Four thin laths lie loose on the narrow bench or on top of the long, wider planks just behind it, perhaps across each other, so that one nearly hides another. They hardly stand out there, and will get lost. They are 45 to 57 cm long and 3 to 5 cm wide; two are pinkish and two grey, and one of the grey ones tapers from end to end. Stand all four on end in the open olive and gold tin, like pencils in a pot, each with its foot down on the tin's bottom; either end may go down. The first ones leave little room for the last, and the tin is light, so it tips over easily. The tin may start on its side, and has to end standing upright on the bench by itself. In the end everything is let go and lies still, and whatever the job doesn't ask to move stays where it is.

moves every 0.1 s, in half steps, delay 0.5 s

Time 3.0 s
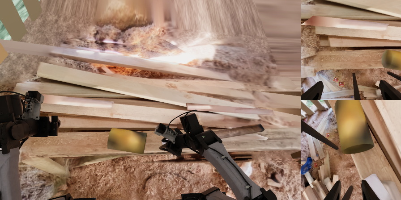C560 R527708308436576506530519593035 L418668316498588548600501502092

R473522484499486510500
R477518487500490508500
R481516489500492508500
R481516487498492506500
R483518487498492506500
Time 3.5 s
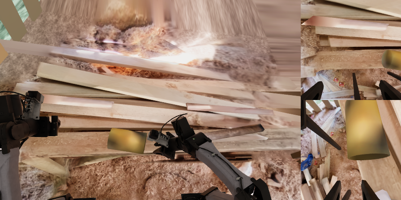C560 R521716305433574499519518597035 L418668316498588548600501502092

R485514487496494506500
R489514487496494506500
R489512487496496506500
R489510487494496504500
R491506485494496504500
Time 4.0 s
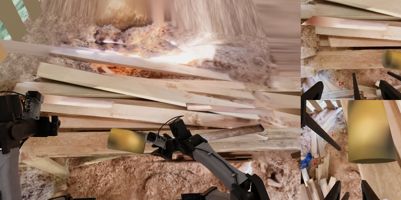C560 R518719304431573498515517597035 L418668316498588548600501502092

R491504487494496504500
R491502487494496504500
R491502487494496504500
R493502488494496504500
R496500492
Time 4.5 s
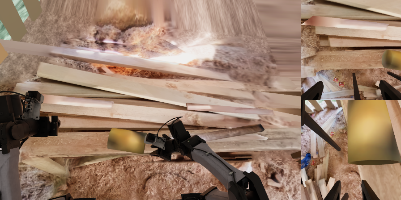C560 R517722304431572498515516598035 L418668316498588548600501502092

R498500494
R498500496
hold
hold
hold
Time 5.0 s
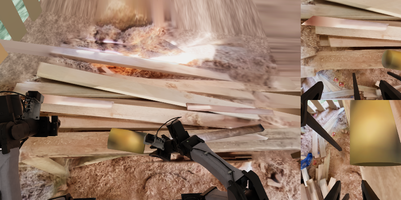C560 R516722303430572496513518598035 L418668316498588548600501502092

hold
R498506500
R494510500
R484520503
R476528507
R469532508
R469530512
R473522516508504500500
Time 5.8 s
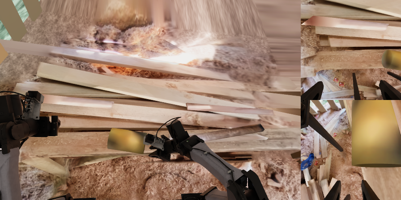C560 R516722303430571495512519597035 L418668316498588548600501502092

R481514521510504501500
R485512519510506501500
R487512517508506498500
R487514515506504498500
R487514515506504498500
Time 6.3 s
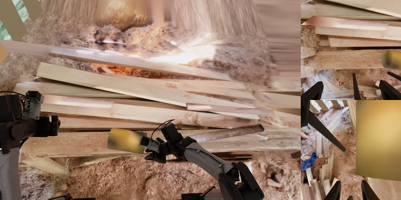C560 R511728301430571491510523597035 L418668316498588548600501502092

R491512517508504498500
R491508515508504498500
R493508516508504496500
R495508514506504496500
R499506514506504496500
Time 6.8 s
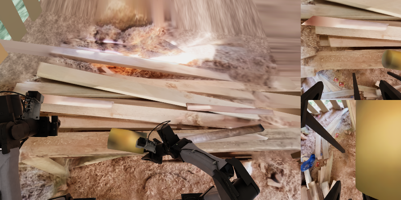C560 R508731301429570491510522597035 L418668316498588548600501502092

R501502516506504498500
R501502516506504498500
R501502516506504498500
R501502514506504496500
R501500512506504496500
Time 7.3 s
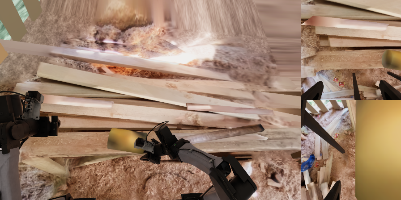C560 R506733301429570491510522597035 L418668316498588548600501502092

R501500510
R500498508
R500496504
R498496502
R498496502
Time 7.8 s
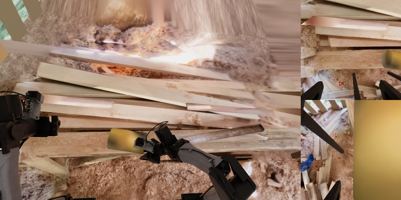C560 R506733302430571493511521597035 L418668316498588548600501502092

R498496502
R498496502
R498496502
R498496502
R498496502
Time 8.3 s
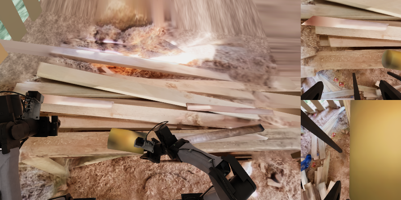C560 R506733303430572495512519597035 L418668316498588548600501502092

R498496502
R498496502
R498496502500500502466
R498496502500500502466
R498496500500500502488
R498496500500500502492
R498496500500500502492
R498496500500500502492
R498490500
R498484500
R500472502502498500492
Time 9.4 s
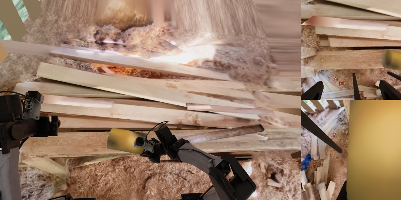C560 R506733303430572495512519597010 L418668316498588548600501502092

R502458504502496498492
R505442510508492494492
R511432517513486491492
R519430521521478485492
R525438524523472477492
R535452526526470471492
R542466527526466465492
R544480527526464462492
R545492525525464457492
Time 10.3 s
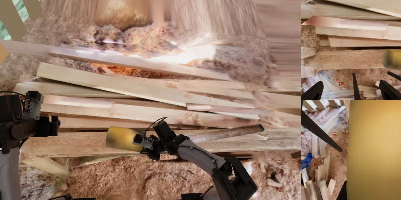C560 R505727305433574494510517598010 L418668316498588548600501502092

R543496523523464455492
R539492522523464455492
R533488520523462455493
R529486520523462457493
R523486513523460455494
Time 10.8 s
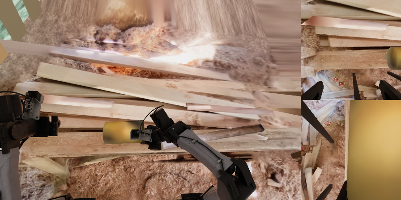C560 R506714313444583498493498600010 L418668316498588548600501502092

R521486509523460455494
R521486509523462455494
R519486509523464453494
R517486511523464453494
R513488511523464453494
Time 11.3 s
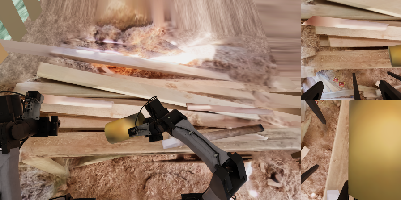C560 R508709321462592505473483595008 L418668316498588548600501502092

R513488509523464451494
R514488507525464451494
R510488507525466451494
R510488507525466451494
R506488506527466452494
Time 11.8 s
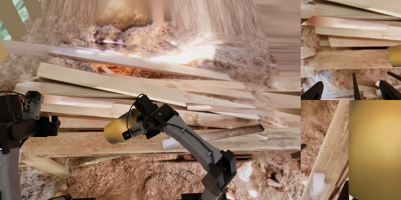C560 R506703325479596516450475583008 L418668316498588548600501502092

R506490506527466450494
R504490504529468450494
R502490502529468450494
R502492502531468450494
R502490502531468450494
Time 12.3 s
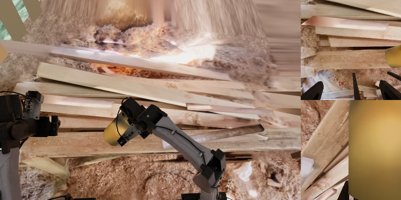C560 R501699326493595529429474565008 L418668316498588548600501502092

R500490502531468450494
R498490502531472452494
R504492506526478460494
R506494506524482463494
R508494508524484467494
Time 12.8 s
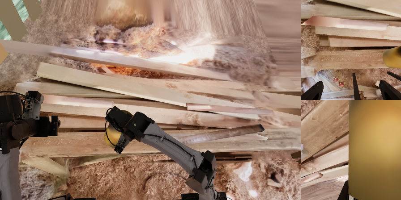C560 R496697324503589545413481545008 L418668316498588548600501502092

R506496506524484467494
R506500506520488471494
R506504506518490471494
R506508506520490471494
R506508508518490473494
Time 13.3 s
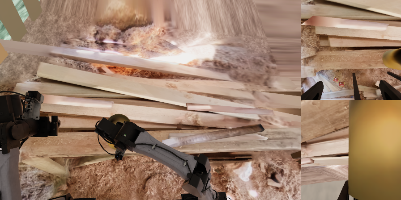C560 R492696322509581557404492528008 L418668316498588548600501502092

R508508506516492475494
R512506509513496479494
R515508511511498481494
R515510511511500481494
R515510509509500481494
